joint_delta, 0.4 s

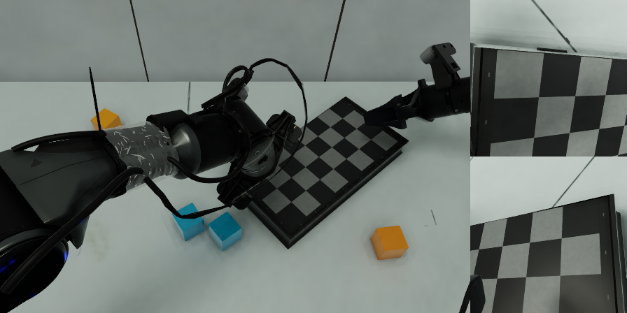R joints -16 133 -98 60 65 -79, 508 -269 87, 32 71 -63, 62 -66 -43, 100. L joints -45 123 -94 14 39 -103, 385 -44 88, 39 -24 -89, 65 -62 45, 100. Camera 14 4 619, 60 0 -80, -1 -100 -1

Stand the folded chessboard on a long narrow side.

R501505498521495485500 L521506483524515521500
